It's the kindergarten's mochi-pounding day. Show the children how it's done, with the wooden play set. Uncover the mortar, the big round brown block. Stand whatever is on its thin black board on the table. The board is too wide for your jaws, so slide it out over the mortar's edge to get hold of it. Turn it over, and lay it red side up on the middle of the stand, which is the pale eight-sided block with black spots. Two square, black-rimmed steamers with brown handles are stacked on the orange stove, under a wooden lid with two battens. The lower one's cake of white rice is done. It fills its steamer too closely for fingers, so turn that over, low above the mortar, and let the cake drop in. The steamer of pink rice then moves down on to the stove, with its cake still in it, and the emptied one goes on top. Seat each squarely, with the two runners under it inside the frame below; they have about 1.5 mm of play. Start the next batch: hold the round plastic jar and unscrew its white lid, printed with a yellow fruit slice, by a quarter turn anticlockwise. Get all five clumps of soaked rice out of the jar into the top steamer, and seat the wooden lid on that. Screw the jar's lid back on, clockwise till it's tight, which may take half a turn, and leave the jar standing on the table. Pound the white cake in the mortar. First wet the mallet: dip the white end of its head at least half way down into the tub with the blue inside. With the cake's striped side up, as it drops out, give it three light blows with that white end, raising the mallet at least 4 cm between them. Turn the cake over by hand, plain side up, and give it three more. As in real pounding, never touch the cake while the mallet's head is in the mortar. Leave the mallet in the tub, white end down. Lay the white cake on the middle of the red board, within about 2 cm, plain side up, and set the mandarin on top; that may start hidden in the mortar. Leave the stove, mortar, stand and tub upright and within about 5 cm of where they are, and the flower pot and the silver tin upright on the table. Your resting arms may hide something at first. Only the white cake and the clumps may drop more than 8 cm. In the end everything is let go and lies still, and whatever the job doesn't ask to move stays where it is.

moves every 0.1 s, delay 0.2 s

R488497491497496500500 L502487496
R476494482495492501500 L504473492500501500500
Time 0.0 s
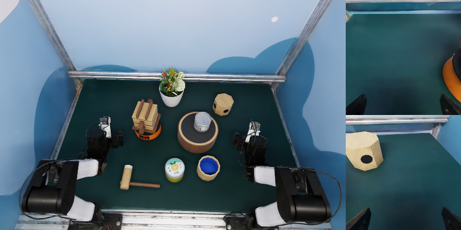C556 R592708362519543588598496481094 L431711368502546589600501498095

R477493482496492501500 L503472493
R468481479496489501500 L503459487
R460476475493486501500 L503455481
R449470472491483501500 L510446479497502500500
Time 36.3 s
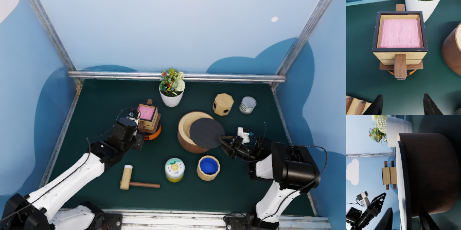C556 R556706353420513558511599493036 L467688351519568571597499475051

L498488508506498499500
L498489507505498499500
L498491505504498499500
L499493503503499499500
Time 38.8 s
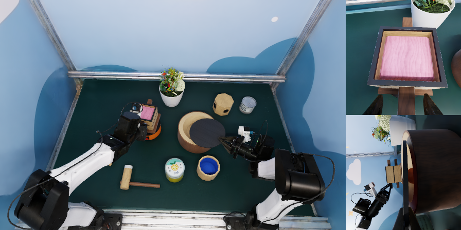C556 R555701352419514557510599490005 L468693365516563576598499479051

R502479507505501499497 L503505499
R502478508506501499497 L501503500
R503477508507501499497
R503474508507501499497
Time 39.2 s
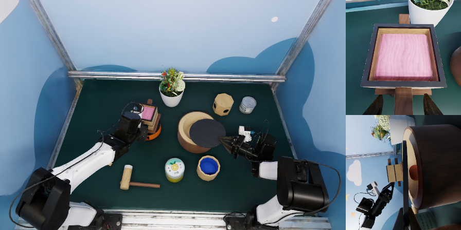C556 R555699351419516556510599486005 L468694365518564575597499477051

R503472509508501499497
R503473509508501499497
R502477508508501499497
R502479507507501499497
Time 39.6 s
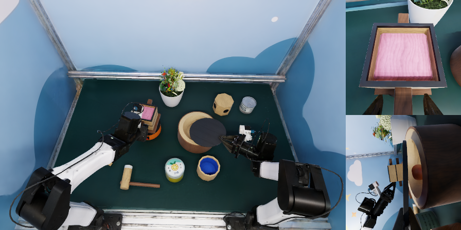C556 R555696351419516556510599486005 L469695365518564575597499477051

R503480507507501499497
R503480508508501499497
R503480508508501499497
R503480508508501499497
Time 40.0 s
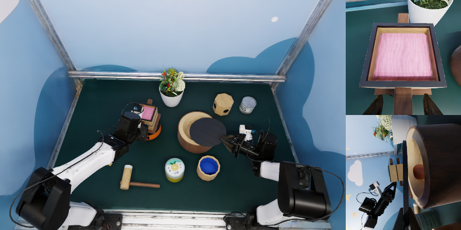C556 R555696351419516556510598485005 L469695365518564575597499477051

R502482507508501499497
R501488505505501499497
R501495503
R501498502
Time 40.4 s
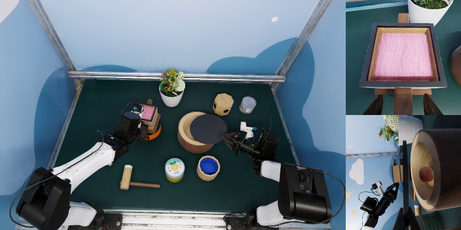C556 R555692353419514557511599491005 L468695365518564575597499477051

hold
hold
hold
R509493506505500498497 L500500500500500500460
R518486511508500496497 L500500500500500500460
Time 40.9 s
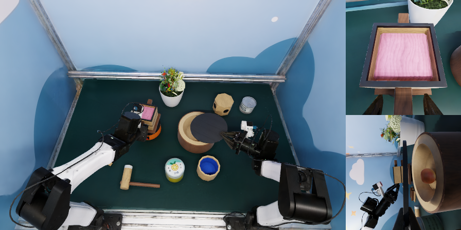C556 R556691353419514558511599492005 L468695365518564575597499477051

R526482519512500493497 L500500500500500500467
R528483520513499491497 L500500500500500500481
R521490515510497491497 L500500500500500500481
R520494514509497491497 L500500500500500500481
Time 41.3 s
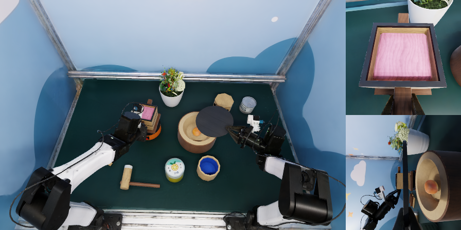C556 R563685359422511562516599502005 L469695365518564575597499477020

R521498515509497491497
R521500515507498493497
R520500514507498493497 L499491498
R518500513507497493497 L498482496499500501490
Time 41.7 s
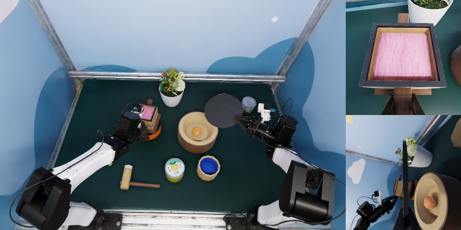C556 R571677366424510565528594518005 L469695365518564575597499477020

R511504507521494481497 L499474498
R504509502535492469497 L500467500501500499490
R498514497546490460497 L500471501503500498490
R497515496552489455497 L500477500504500498490
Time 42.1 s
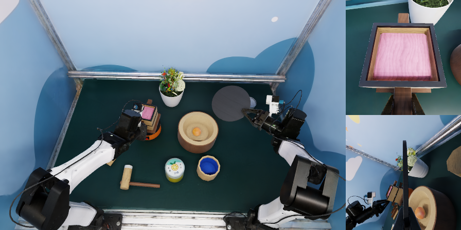C556 R578672371426510567541585534005 L468693364517567572597500477020

R497514496556488452497 L500483499504500498490
R497514496557488451497 L501483500504500498490
R497514497558488451497 L502481501505500497490
R497514497558488451497 L502480502506500497490
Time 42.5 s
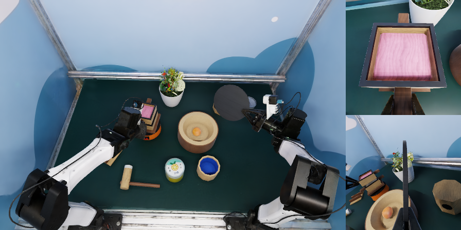C556 R578672371425510566565530569005 L468691364516568571597500477020

R497514497558489450497 L502481502506500497490
R498514497558489450497 L502485503505500498490
R497518505545492461497 L502491503503500498490
R497521513531495472497 L502497503
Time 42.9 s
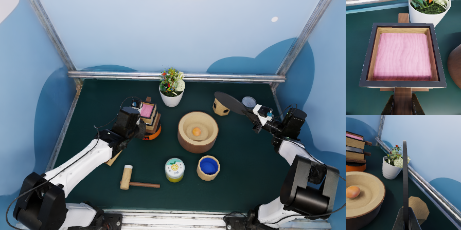C556 R577672371425511565554453570005 L468688364517566573597500477020

R499528525522497479497 L502500502
R501531532519499482497 L502500502
R503532536518500483497
R505533536518501483497
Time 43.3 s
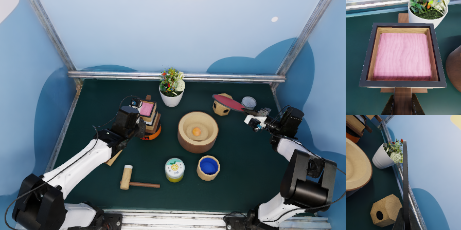C556 R578676375426512566530418549005 L468686364518565574597499477020

R505532537518501483497 L501502500
R505531537518501483497 L501502500
R504532536518501484497 L500503499
R503532533517501484497 L500503499
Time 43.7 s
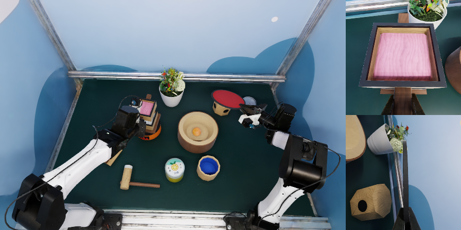C556 R580684387428512568514406531005 L468685365518564575597499477020

R501527523511500489497 L500503499
R501527518508500491497 L500503499
R500526515507500492497 L500503499
R500527513505500494497 L500503500
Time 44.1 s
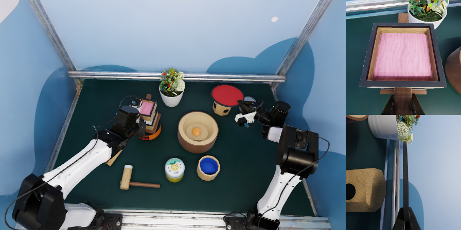C556 R582690396430511571499401514005 L468685365518564575597499477020

R498530508501500496497 L500502500
R498529504 L500502500
R498527503 L500503499
R498526502 L500502499
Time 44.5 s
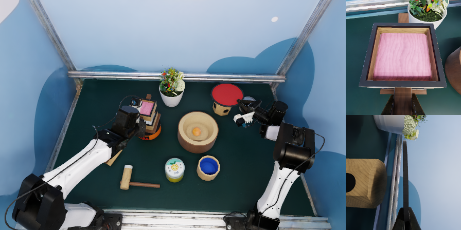C556 R582694400431510572492401506005 L468685365518564575597499477020

R497525502497500500497 L500502500
R497525501497500501497 L500502500
R497525500496500501497 L499502500
R497526500496500501497
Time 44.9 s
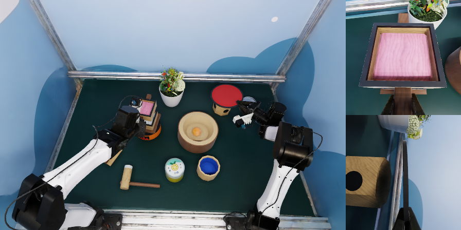C556 R583697401431510572491401505005 L468686365518564575597499477020

R497524500495500501497
R497522499495500501497
R497520499495500502497
R497519499495500502497
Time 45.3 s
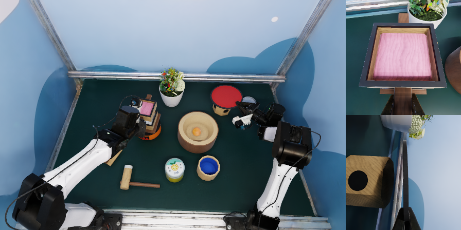C556 R583699401432510572490401504005 L468686365518564575597499477020

R496519499495500502497
R496520499494500502497
R497518499494500502497
R498512498495500502497
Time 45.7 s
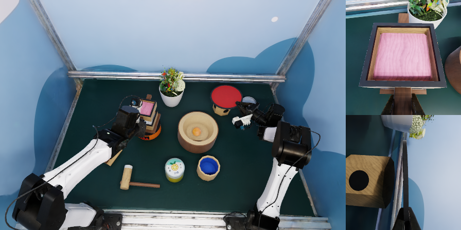C556 R582700401432510572490401504005 L468686365518564575597499477020

R500506498497500501497
R500504498
R500503498
R500503499
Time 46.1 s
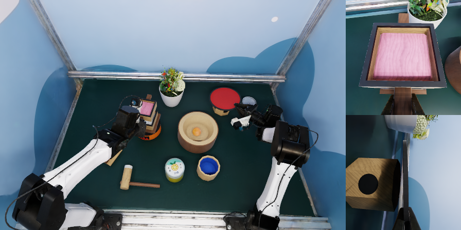C556 R582703401431511572491401507005 L468686365518564575597499477020

R500502499
R500502499
hold
hold
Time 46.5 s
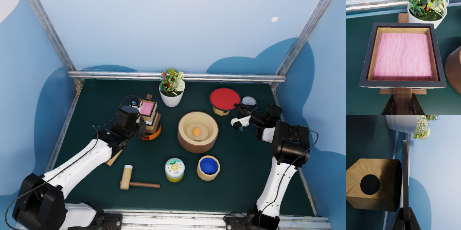C556 R582703401431512572492401508005 L468686365518564575597499477020

hold
R500501499499500500540 L488499503500498501490
R500501499499500500540 L476498507500497501490
R500500499500500500528 L463498512500495501490
L458497513500494501490
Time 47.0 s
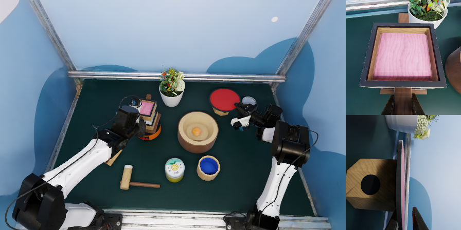C556 R582703401431512572492401508030 L467686365518564575598498478020

L460497513499495501490
L463494514500497501490
L464492516502497501490
L466488518503498501490
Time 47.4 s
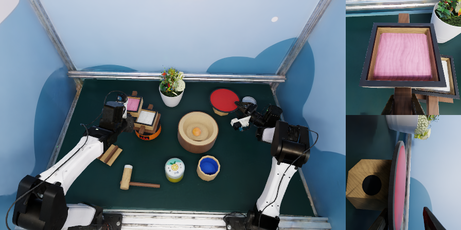C556 R582704401431512572492401509045 L452686370510565576599498488020

R506500492499500501500 L467492521503498500490
R512502484497499502500 L468496524504498500490
R511500483497498502500 L477497521504499500490
R515491483 L484508519503500501490
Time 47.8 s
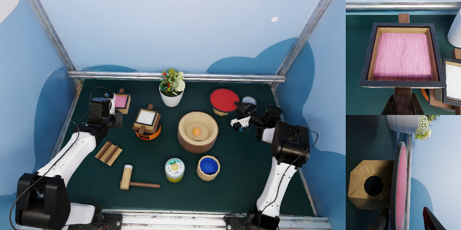C556 R582705400431513571492401510045 L439687375504566575600499496020

R515484482 L489514519503501500490
R513481481503497499500 L489519519503501500490
R509478483501499498500 L490526520
R504478485498501497500 L493532520503500501490
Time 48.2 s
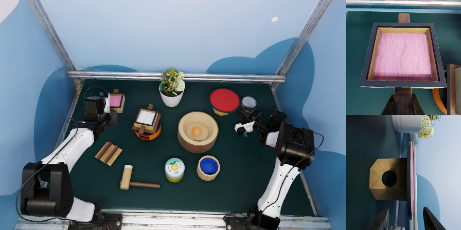C556 R587708394432514572495401515045 L432693380502567575600499499020

R499479487496501497500 L497533520503501501490
R489479488491502496523 L498535520503501500490
R480482489486503496523 L498533522504501501490
R477486489485503496512 L498526521505500501490
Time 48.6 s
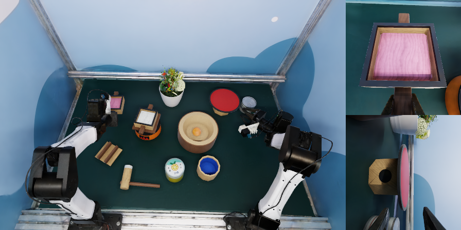C556 R589702389433517572494402518051 L430705385501568574600499500020

R475484490482503495500 L498527519506500501490
R478484491480506494500 L498527518506500501490
R478486489476507494500 L498523515506500500490
R476484488476508493500 L498519510505500500490
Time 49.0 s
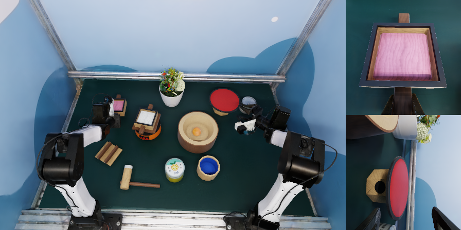C556 R581697387435530570491405531068 L429716390501567574600499500020

R477487485475508493500 L499507506505500500490
R477492482473509494500 L498501504504500501490
R478494481472509494500 L498500502
R478493481471510494500
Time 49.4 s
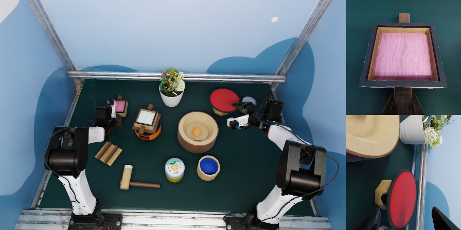C556 R572692384440548564487415552068 L429722393501565576600499500020

R479493480471510494500 L499502499
R479494478471510494500 L499503499
R479494477471510494500 L499503499
R479494476471511494500 L499503499
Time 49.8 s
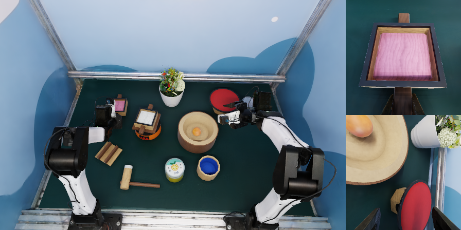C556 R563691380447567552487433573068 L429721394501564577600499500020

R479496476470511494500 L499502499
R479502474468511494500
R480507473467510494500
R480508471467510493500
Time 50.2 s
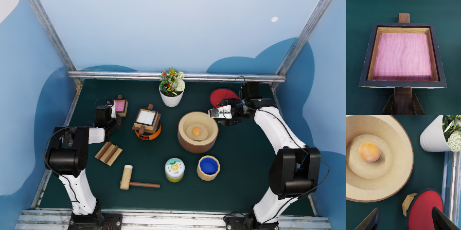C556 R554687376454580539490452587068 L429722393501564577600499500020

R480509472469510493500
R479509472470510493500
R482514475474508494500
R486517479479507495500
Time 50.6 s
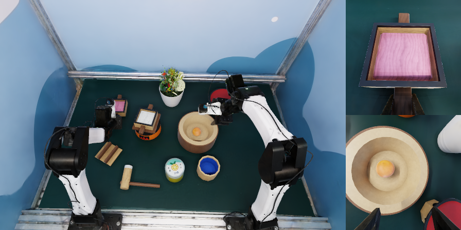C556 R545688372460590519495477597068 L429722394501564577600499500020

R491518482484505496500
R494513487488504497500
R494510492492503498500
R495508495495502498500
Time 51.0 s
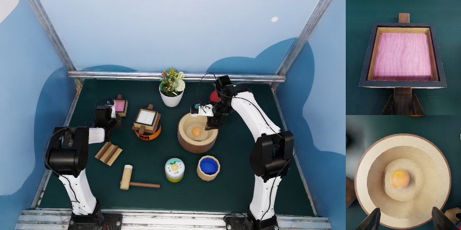C556 R539693368464593505500495600068 L429722394501564577600499500020

R495508496496501499500
R495509496497500499500
R495511496496500499500
R495514495496500499500
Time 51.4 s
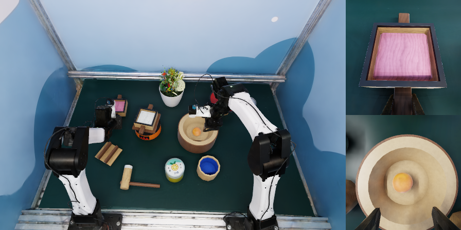C556 R538695367464593503502498600068 L429722394501564577600499500020

R497513494496500499500
R498510494496500499500
R499507495496500499500
R499505495496500499500
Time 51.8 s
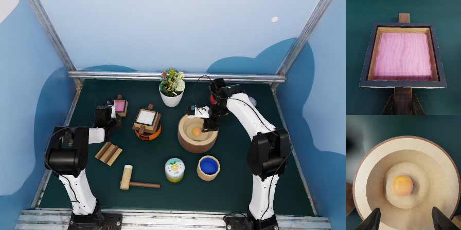C556 R537696367464593503502498600068 L429722394501564577600499500020

R499505495496499499500
R499505495497499499500
R499503496497499499500
R499500497
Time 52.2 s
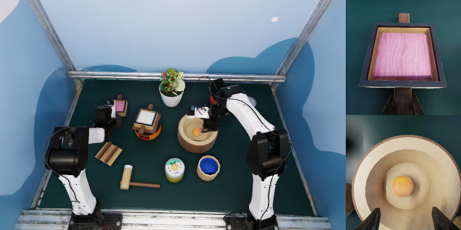C556 R537698367464593502503499600068 L429722394501564577600499500020

R500499498
R500498500
R500497501
R500498501
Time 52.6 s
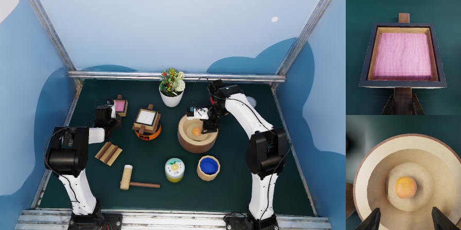C556 R536699366465594500502501600068 L429722394501564577600499500020

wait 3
R497508499 L500501500
R494515499 L500502500
R490528498 L500503500
R488538499 L500504500
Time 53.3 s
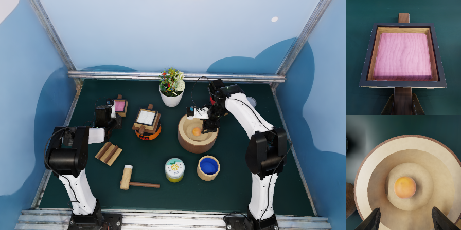C556 R536698366465594500502501600068 L429722394501564577600499500020

R488539501 L500503500500500500533
R490535504 L500503500500500500533
R494522505 L500502500500500500526
R497511504 L500505497
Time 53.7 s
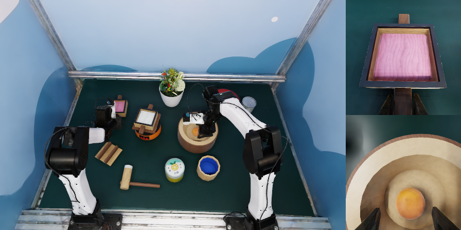C556 R532708365465594497500503600068 L429722394501563578600499499038

R499505503 L500507496
R500505500 L500507496497500499500
R501505499 L500498488496500500500
R501505498 L501489481496500500500
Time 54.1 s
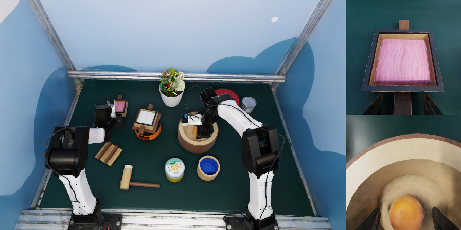C556 R531711367465594499501501600068 L429721395501561579600499499051

R501505498 L505479472497501499500
R501503499 L510464470499502500500
L511462475501503500500
L514467472501503499500
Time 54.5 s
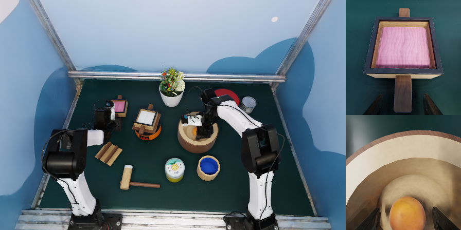C556 R531712366465594499502501600068 L429720389501565576600499500051

L517477465499504499500
L517485463498504499500
L519485462499504499500
L520485462500504499500
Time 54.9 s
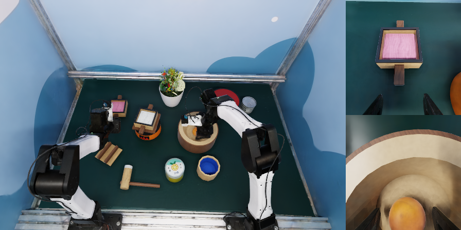C556 R531712366465594500502501600068 L431710380502563578600499497051

L521487459500504499500
L523486460500504499500
L523486461500504500500
L523487464500503500500
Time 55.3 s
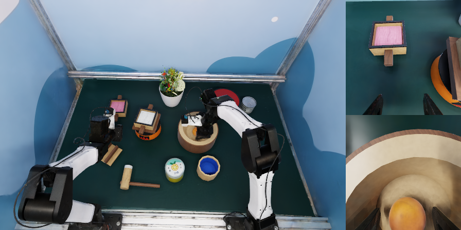C556 R531712366465594499502501600068 L437705368507562578600499492051

L524488465500503500500
L525489466499503499500
L524490469499502500500
L525487475499502499500
